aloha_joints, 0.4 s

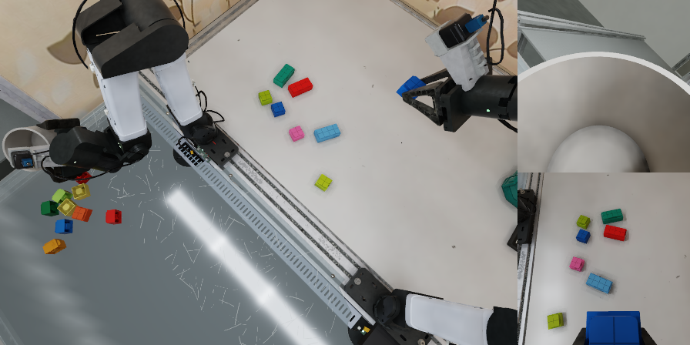R joints 33 91 95 -63 -35 -43, 261 -20 292, 3 72 -69, 100 -6 -2, 31. L joints 169 87 16 53 47 -22, -291 488 130, -49 85 -20, 65 51 56, 88. Camera -119 -24 714, 20 21 -96, 71 -71 -1
[2.951, 1.518, 0.277, 0.928, 0.826, -0.380, 0.94, 0.578, 1.596, 1.661, -1.098, -0.616, -0.749, 0.33]

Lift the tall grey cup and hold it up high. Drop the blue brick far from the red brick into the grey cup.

[2.941, 1.501, 0.256, 0.895, 0.828, 0.241, 0.50, 0.587, 1.594, 1.670, -1.072, -0.638, -0.746, 0.00]
